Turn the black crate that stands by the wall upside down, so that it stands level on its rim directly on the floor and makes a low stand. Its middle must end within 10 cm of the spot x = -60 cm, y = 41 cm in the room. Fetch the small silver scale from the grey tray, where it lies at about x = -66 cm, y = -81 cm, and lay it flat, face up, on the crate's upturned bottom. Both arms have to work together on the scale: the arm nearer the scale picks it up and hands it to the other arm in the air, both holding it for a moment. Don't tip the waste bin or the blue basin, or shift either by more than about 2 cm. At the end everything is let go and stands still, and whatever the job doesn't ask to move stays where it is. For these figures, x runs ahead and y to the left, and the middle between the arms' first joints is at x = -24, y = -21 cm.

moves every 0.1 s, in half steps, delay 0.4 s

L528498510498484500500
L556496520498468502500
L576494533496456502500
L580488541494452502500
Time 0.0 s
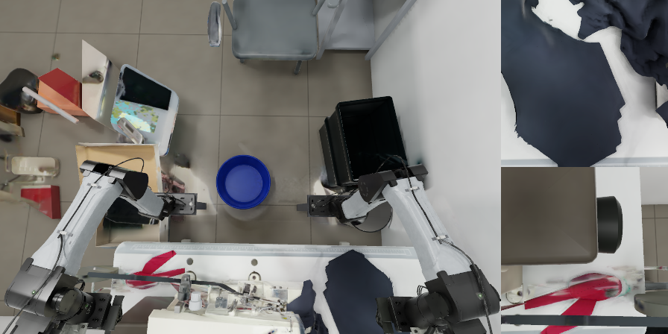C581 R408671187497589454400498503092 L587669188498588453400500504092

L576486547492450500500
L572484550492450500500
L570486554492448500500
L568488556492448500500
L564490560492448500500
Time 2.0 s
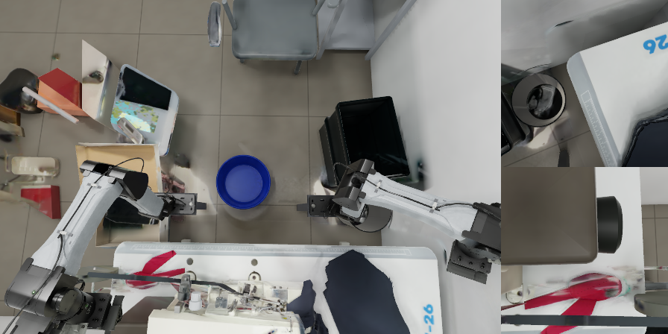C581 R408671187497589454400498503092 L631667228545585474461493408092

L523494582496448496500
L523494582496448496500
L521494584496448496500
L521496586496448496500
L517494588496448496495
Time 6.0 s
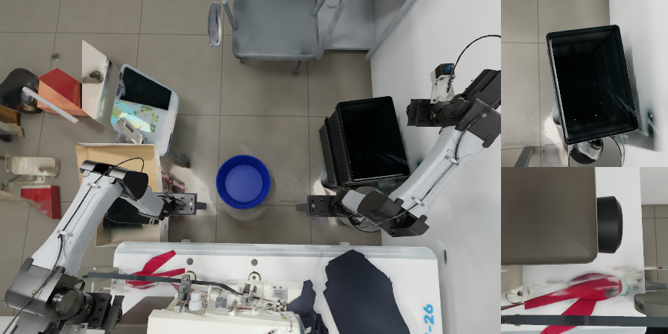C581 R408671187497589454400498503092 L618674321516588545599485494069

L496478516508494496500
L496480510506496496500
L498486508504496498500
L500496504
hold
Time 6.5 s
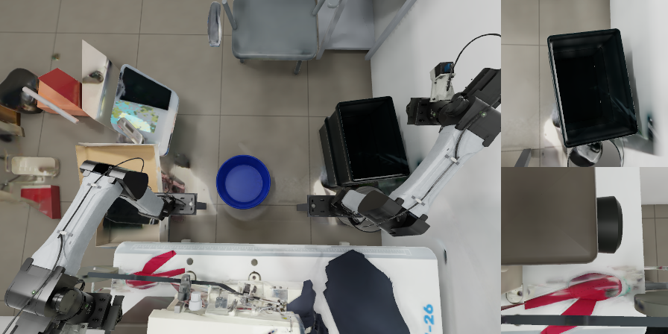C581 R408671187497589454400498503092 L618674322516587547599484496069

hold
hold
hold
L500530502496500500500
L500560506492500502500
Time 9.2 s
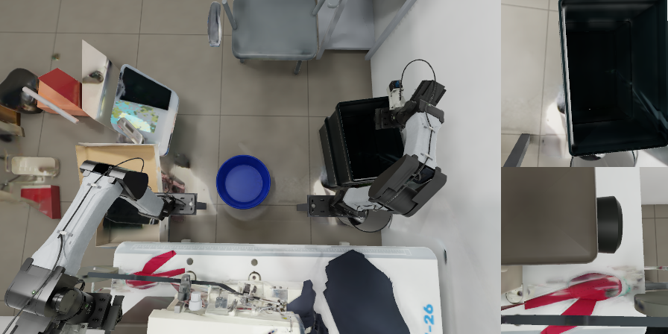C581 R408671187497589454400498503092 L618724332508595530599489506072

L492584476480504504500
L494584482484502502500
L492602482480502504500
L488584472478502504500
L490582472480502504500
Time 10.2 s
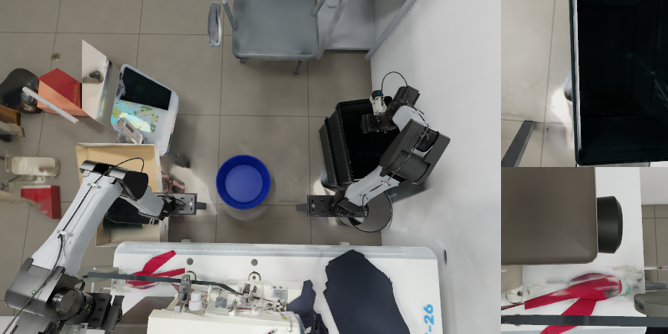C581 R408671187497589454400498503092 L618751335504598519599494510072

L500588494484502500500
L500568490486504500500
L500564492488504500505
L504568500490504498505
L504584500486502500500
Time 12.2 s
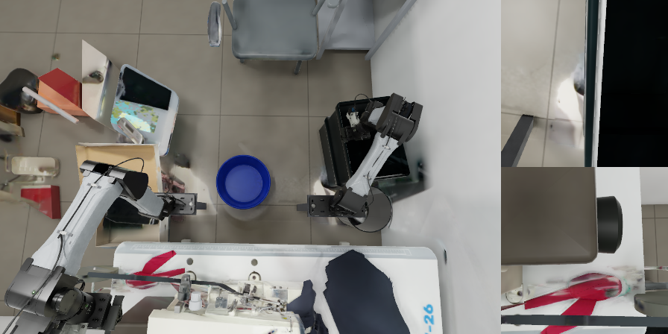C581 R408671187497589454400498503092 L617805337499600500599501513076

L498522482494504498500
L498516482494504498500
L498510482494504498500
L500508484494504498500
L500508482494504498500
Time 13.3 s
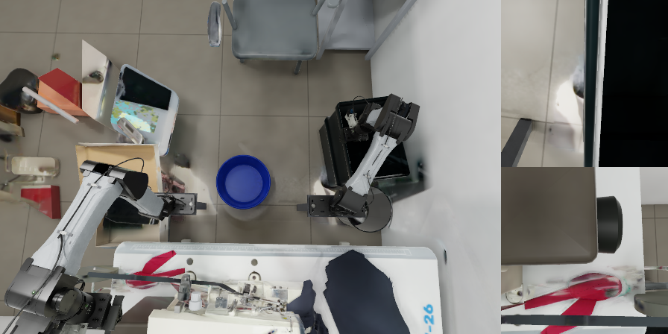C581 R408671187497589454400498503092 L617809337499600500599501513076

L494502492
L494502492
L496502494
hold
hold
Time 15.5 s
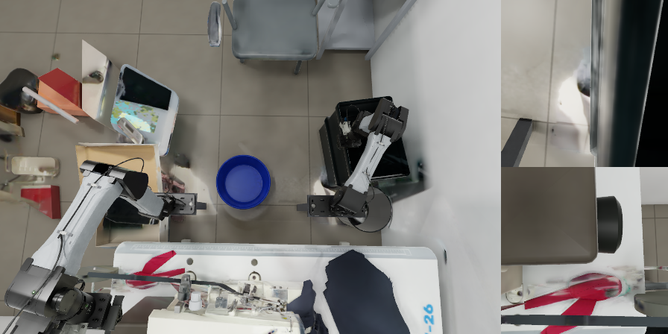C581 R408671187497589454400498503092 L616826332498600495599502511049

L518500520506498496460
L520496520506498496460
L506496518506498504476
L498496516506498506484
L498496518506498506484
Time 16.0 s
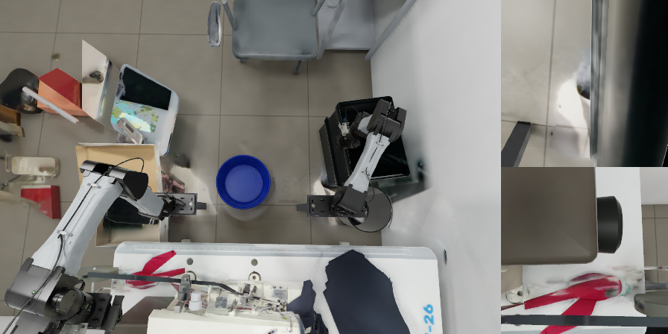C581 R408671187497589454400498503092 L615829332498600495599502511046

L498496516506498506484
L498496518506498506490
L498496516506498506490
L498496516506498506490
L498496516506500504490
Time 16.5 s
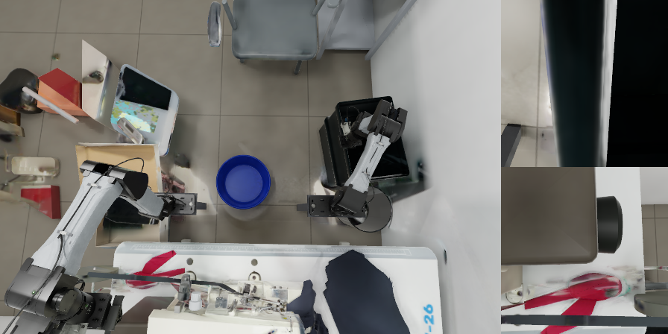C581 R408671187497589454400498503092 L618829333503600495599498511016

L498496516506500504490
L498496514506500504490
L498496514506500504490
L498496514
L498496514
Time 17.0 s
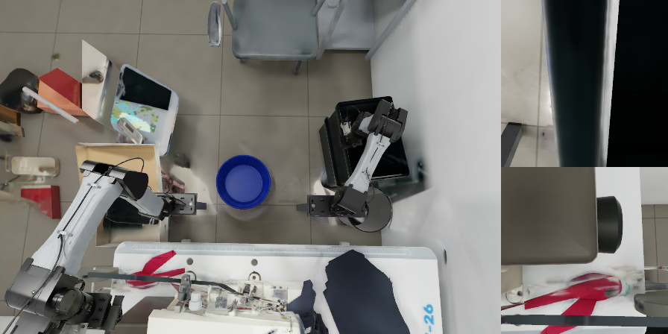C581 R408671187497589454400498503092 L618829333502600495599499511016

L498496514
L498496514
L498496514
L498498512
L498498512
L498498510
L498498510
L498498510
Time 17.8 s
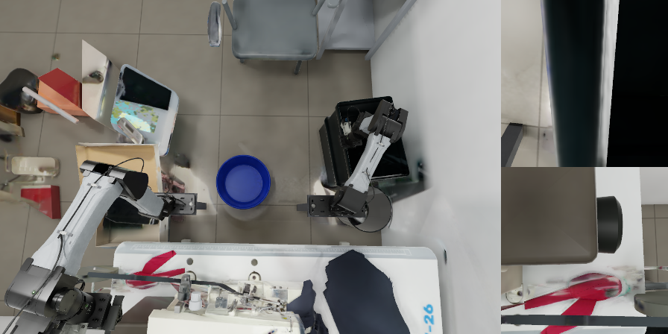C581 R408671187497589454400498503092 L618829333501600495599500511016

L498498510
L498498510
L498498510
L498496510
L498498510
L498498510
L500494510
L502490510502500504490
L504486510502500506490
L506482510502500506490
L506480506502498506490
L508478504500498506490
L508474506500498508490
L508472508502496508490
L506474506502496506490
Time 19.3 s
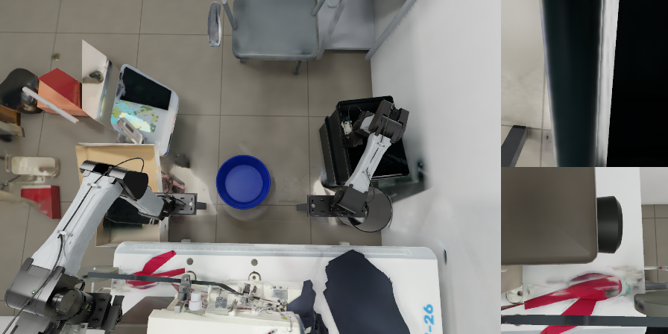C581 R408671187497589454400498503092 L619829334499600496599502510016

L504476506
L504476506
L504476506
L504476506
L504478506
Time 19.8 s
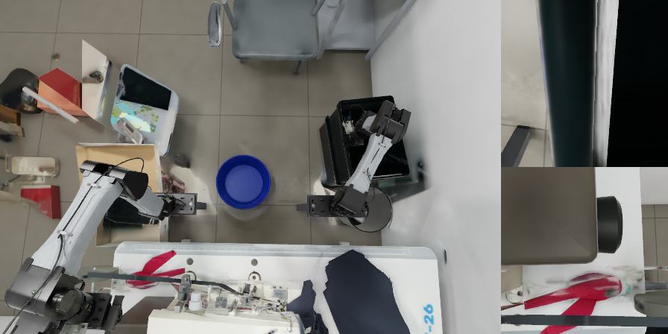C581 R408671187497589454400498503092 L619828335496600497599504510017

L502478506
L502482504
L500484506
L498486506
L500488504
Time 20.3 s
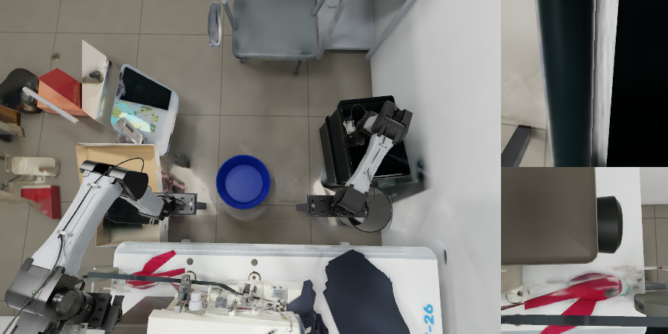C581 R408671187497589454400498503092 L620828334494600497599506510017

L502492502
L502496502
L504498502498500494490
L504498502498500494490
L504500500
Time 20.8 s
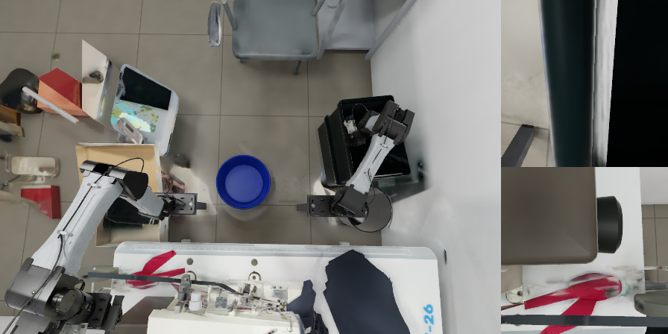C581 R408671187497589454400498503092 L620826335492600498599508511016

L504500500
L506500500
L508500498
L508500498
L508500498
L496500496498494496490
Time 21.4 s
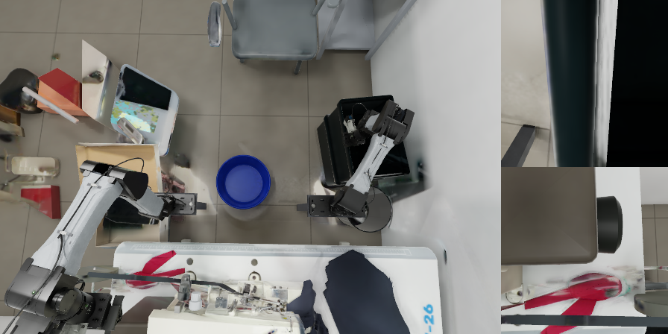C581 R408671187497589454400498503092 L619826335492600498599508511016

L484500496498490496490
L474500494498486498490
L466500496500482500490
L462500496500476502490
L460500494500472502490
L464500494500468502490
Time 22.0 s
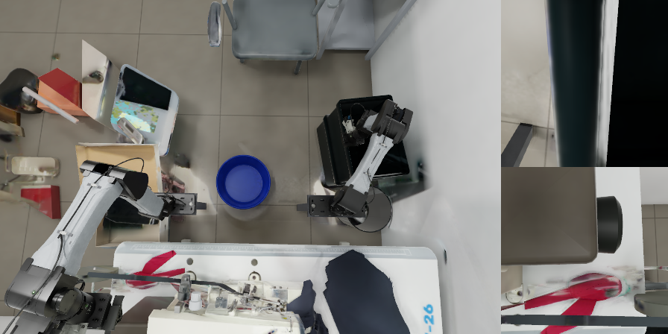C581 R408671187497589454400498503092 L618826335494600497599506512016

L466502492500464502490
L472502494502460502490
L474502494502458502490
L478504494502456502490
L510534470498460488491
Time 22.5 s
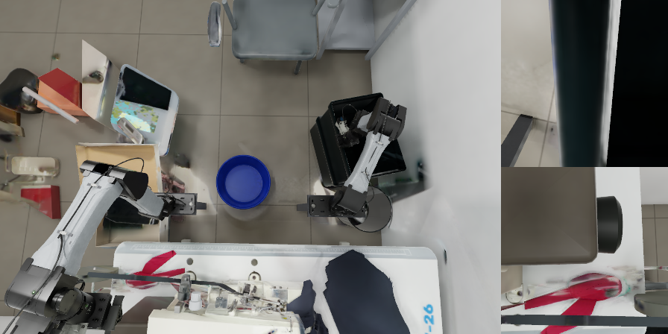C581 R408671187497589454400498503092 L611825333495600495597506522016

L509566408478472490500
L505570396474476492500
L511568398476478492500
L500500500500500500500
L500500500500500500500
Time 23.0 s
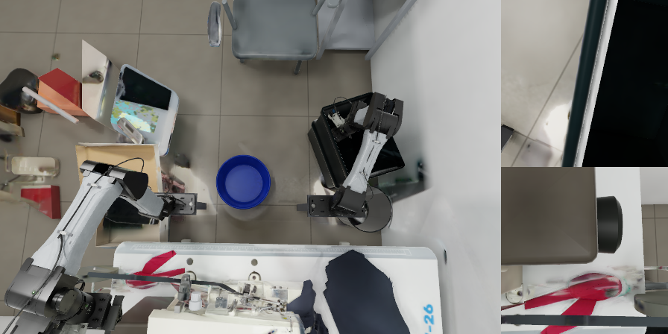C581 R408671187497589454400498503092 L605817343492600506588504548000

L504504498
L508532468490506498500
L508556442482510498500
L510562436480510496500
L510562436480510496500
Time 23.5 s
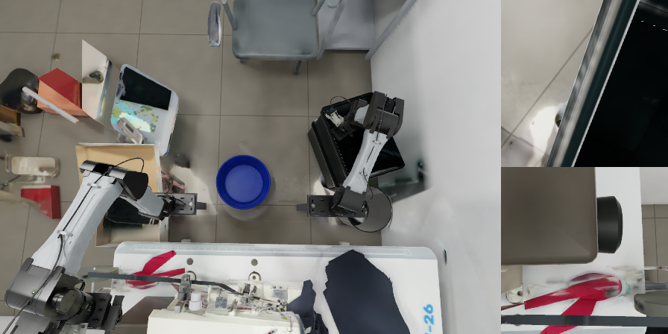C581 R408671187497589454400498503092 L604812347491599510580501560000

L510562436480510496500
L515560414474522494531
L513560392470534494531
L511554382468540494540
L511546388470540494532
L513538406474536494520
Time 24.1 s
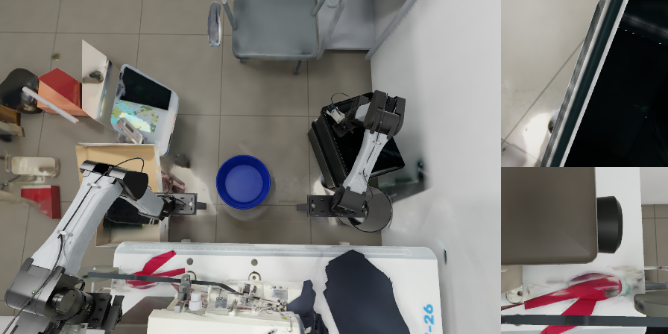C581 R408671187497589454400498503092 L604810349491599512580500560006

L509534426480526494505
L506532434482524496531
L504530436484522496531
L506528436484520496515
L506528436484520496500
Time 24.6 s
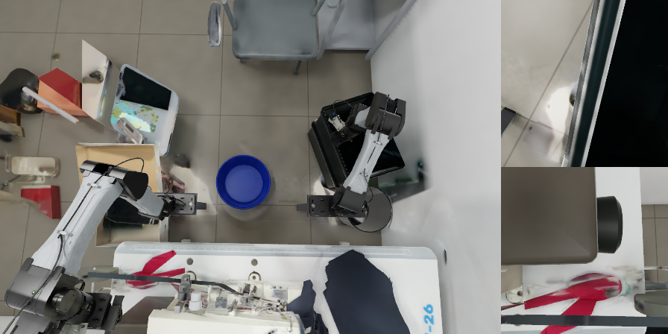C581 R408671187497589454400498503092 L606813337496600501589503546060

L506526440484520496500
L506524442484518498500
L504524442486518498500
L502524446486560500500
L500524450486604502500
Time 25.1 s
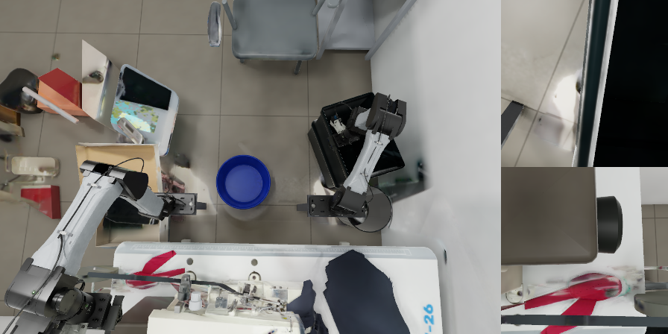C581 R408671187497589454400498503092 L606814332498600497593503538091

L500522458488638502500
L496522462490656504500
L492522462492664506500
L490522462492668506500
L490520464492668506500
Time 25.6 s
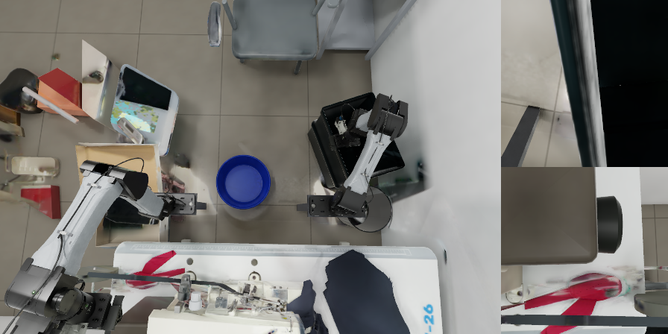C581 R408671187497589454400498503092 L607814330498600495600502510091

L492520468492670508500
L494518470492670508500
L496516472492672506500
L496516472492672506500
L496514472492672506500
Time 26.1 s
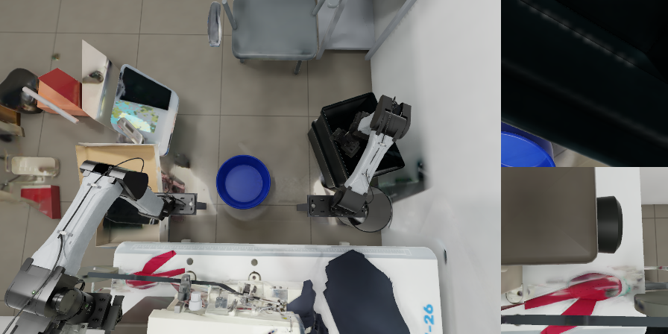C581 R408671187497589454400498503092 L607815329494600499566503425091

L498512472492626506500
L498510474492580504500
L500510478494542502500
L502510480496524500500
L502510480496514500500
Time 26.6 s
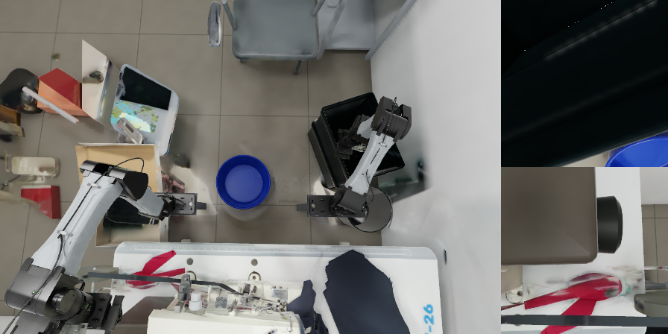C581 R408671187497589454400498503092 L606816329493600505474503404091

L500510478496510500500
L502510480496508500500
L502508482496504498500
L502508486
L500508488
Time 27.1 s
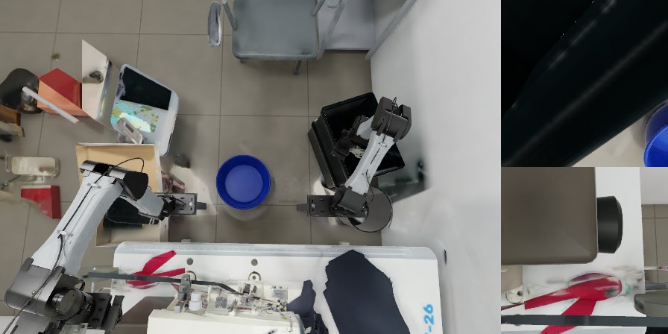C581 R408671187497589454400498503092 L606816329493600506452501412091

L500508490
L498508492
L498506492
L496506492
L496506492
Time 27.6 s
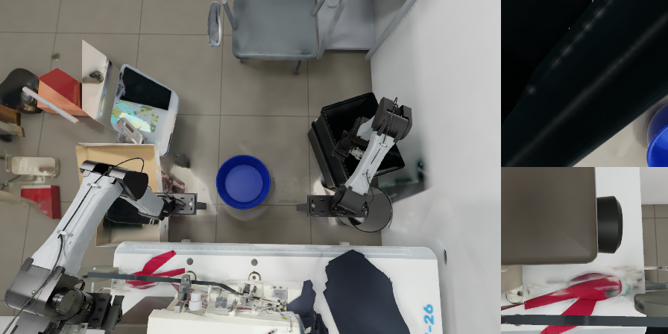C581 R408671187497589454400498503092 L607816328493600505449501414091

L496506492
L496504494
L498502498
hold
hold
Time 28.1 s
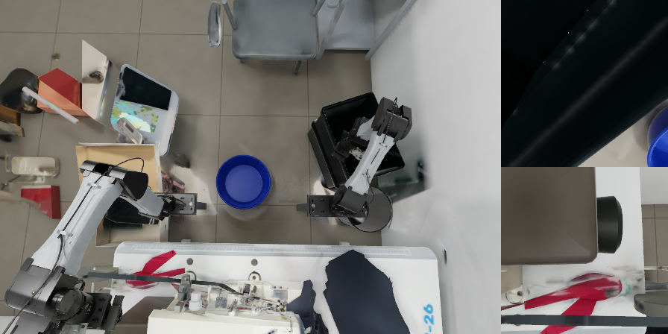C581 R408671187497589454400498503092 L607816327494600505449501414091

L502512504494496498500
L506522508490492496500
L510530514490492494500
L512530518494490492500
L508530516496492494500
L502528512498492496500
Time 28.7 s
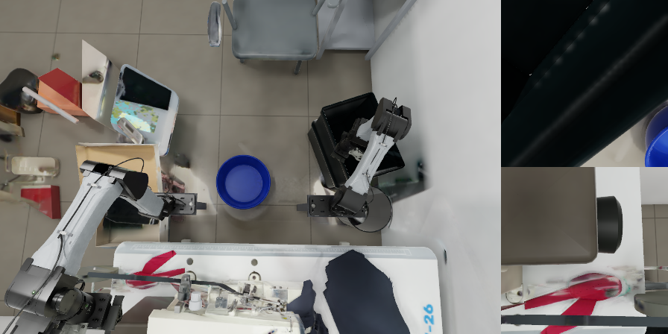C581 R408671187497589454400498503092 L607818326494600502449499414091

L500520510498494498500
L498516512500494498500
L500514516502494498500
L498516514502494498500
L498516512
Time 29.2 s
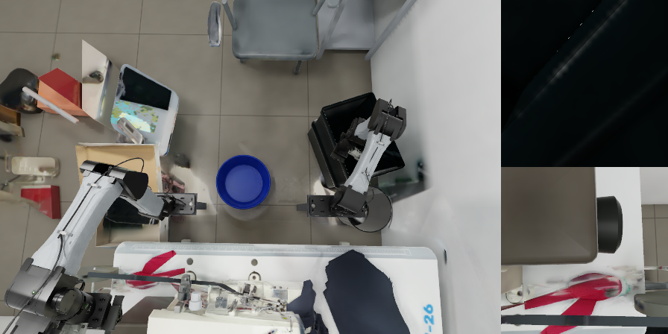C581 R408671187497589454400498503092 L609825327497600498451496413091

L500510516502486498500
L500504520502478498500
L502498522504470498500
L500498520504466498500
L500498516502464498500
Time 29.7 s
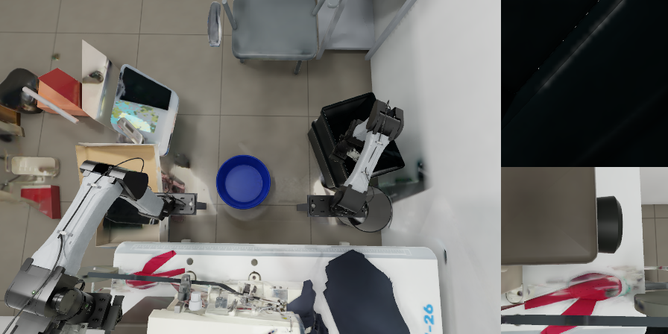C581 R408671187497589454400498503092 L608829325496600496451495413091

L500498516502464498500
L498498516502464498500
L498498516502462498500
L498498516502462500500
L498498516502462500500
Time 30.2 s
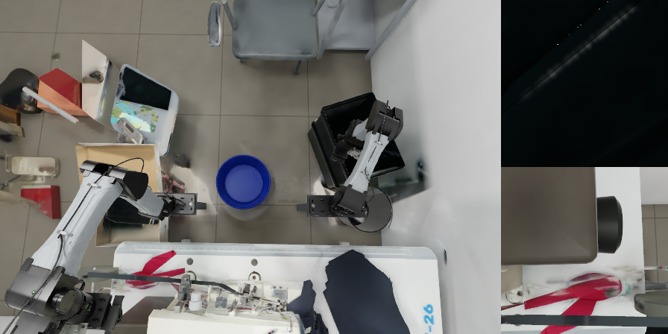C581 R408671187497589454400498503092 L608829326497600496465495406091

L498498516502464500500
L500498518502460498500
L498498518502450498500
L498498518502442498500
L498498518502434498500
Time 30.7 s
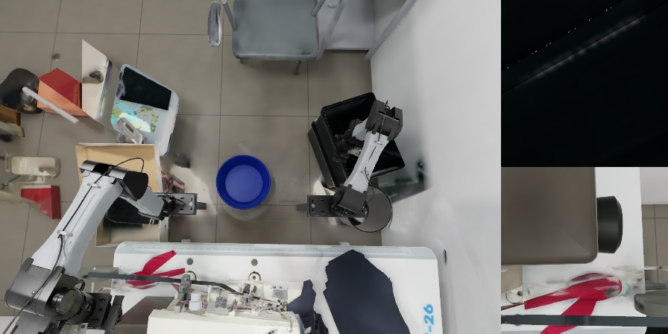C581 R408671187497589454400498503092 L608829326497600496480495402091

L496498518504426498500
L496498520504418498500
L492498520504414500500
L500500500500500500500
L500500500500500500500
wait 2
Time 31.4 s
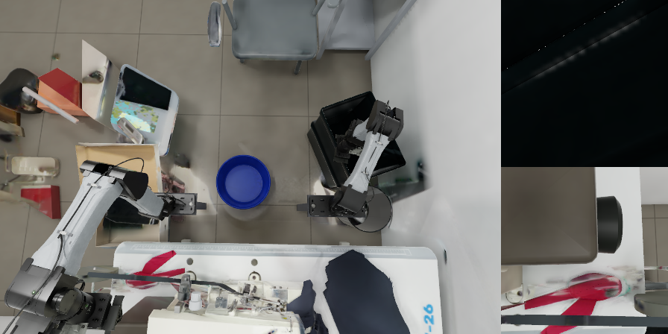C581 R408671187497589454400498503092 L609829325498600496484495401092

L496500502500496500500
L496500502500494500500
L498500502500492500500
L498500502500488500500
L498500502500486500500
L498500502500484500500
L498500502500484500500
L498500502500484500500
L498500502500484500500
L498500502500484500500
L498500502500482500500
L498500502500480500500
L498500500500476500500
L498500502500474500500
L498500502500472500500
L498500502500470500500
L498500502500470500500
L498500502500470500500
L498500502500470500500
L496500502500472500500
L494500502500474502500
L494502502500478502500
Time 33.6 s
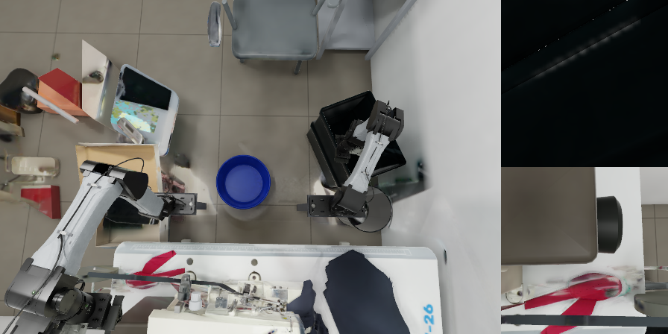C581 R408671187497589454400498503092 L609829325498600496487495401092

L492502504500480502500
L492502504502480502500
L492502504502482502500
L492502504502484502500
L490502502500486504500
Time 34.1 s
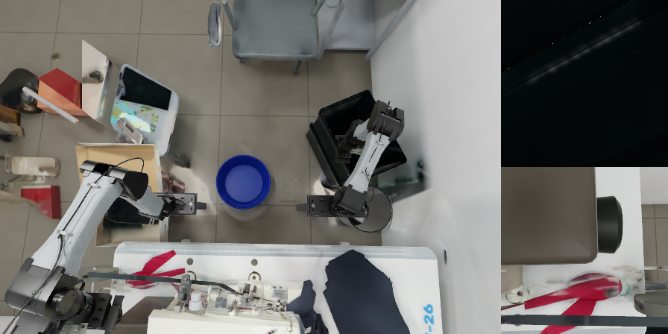C581 R408671187497589454400498503092 L610829325499600495491495401092

L488502502500490504500
L490502502500492504500
L490502502500494504500
L490502502502494504500
L490502502502494504500
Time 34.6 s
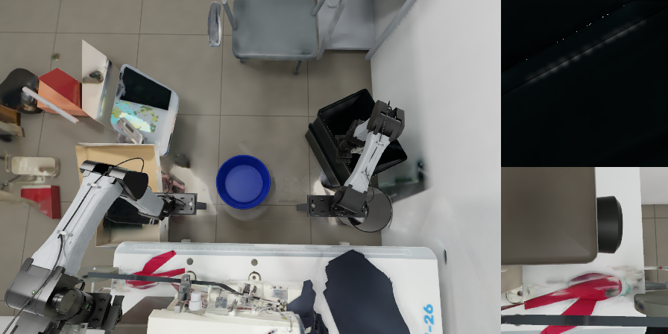C581 R408671187497589454400498503092 L611829325500600495495495400093

L490502502500492504500
L490502502500488504500
L490502502500486504500
L490502502500484504500
L490502502500480504500
L490502502500478504500
L488502502502482504500
L488502502502486504500
L486504502500490504500
L486504502500492504500
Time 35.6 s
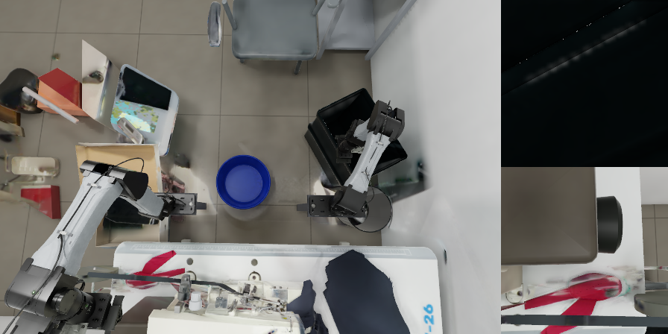C581 R408671187497589454400498503092 L611828325500600495498495400093

L486504502502494504500
L486504502502494504500
L486504502500494504500
L486504502500494504500
L486504502502494504500
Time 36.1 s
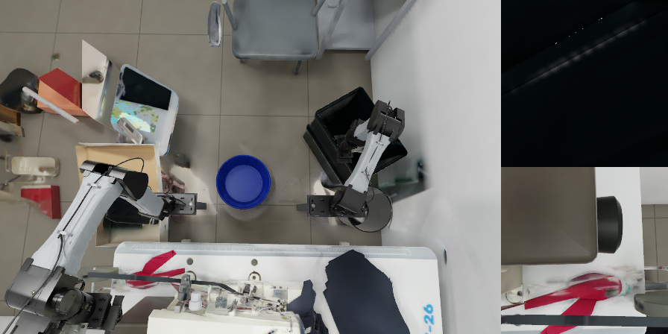C581 R408671187497589454400498503092 L611828325501600495503495400093

L486504502502494504500
L486504500500494504500
L486504502500494504500
L486504502500494504500
L486504502502490504500
L486504502502488504500
L486504502500486504500
L486504502500484504500
L486504502500480504500
L486504502500478504500
L486504502500478504500
L486504502502482504500
L500500500500500500500
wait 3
L500500500500498500500
L500500500500496500500
L500500498500494502500
L502500498500492502500
L502500498500490502500
L504500498502488502500
L504502496502488502500
L504502496502488502500
L504502496500486502500
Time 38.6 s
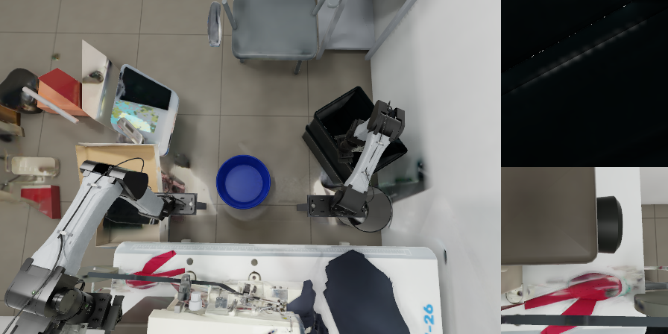C581 R408671187497589454400498503092 L611828325501600495507495400093

L504502494500486502500
L500500500500500500500
hold
hold
hold
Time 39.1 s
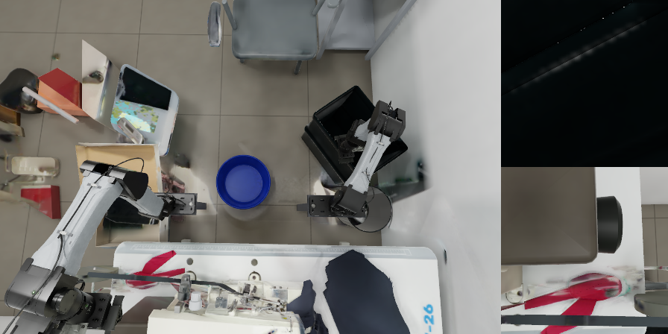C581 R408671187497589454400498503092 L612828325501600495511495401093

L502500496500516500500
L504500492502532502500
L506500488502546502500
L508500484504560502500
L510500480504574504495
L512500476502588504495
L516500470502598504494
L500500500500500500500
L500500500500500500500
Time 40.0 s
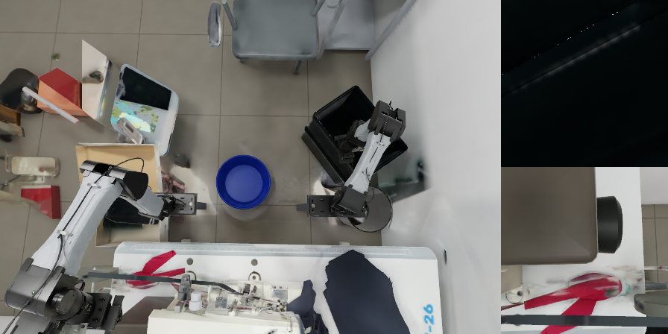C581 R408671187497589454400498503092 L612828325502600496511496401093

hold
L498500494500518502500
L498500494500518502500
L500500490500534504500
L502500486500548504500
